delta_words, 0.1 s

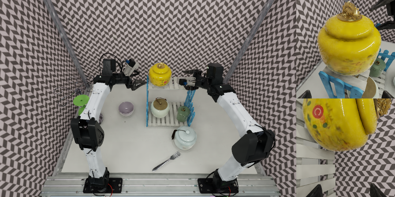R 198 541 609, -62 33 72, 5 -89 45, 61. L -42 546 607, 88 30 37, 39 -1 -92, 88. Camera 882, 0 77 64, 100 0 0

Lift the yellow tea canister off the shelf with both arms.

R left 7 up 1 away 2 ccw 1 open 1 L right 3 down 1 away 2 cw 1 open 1
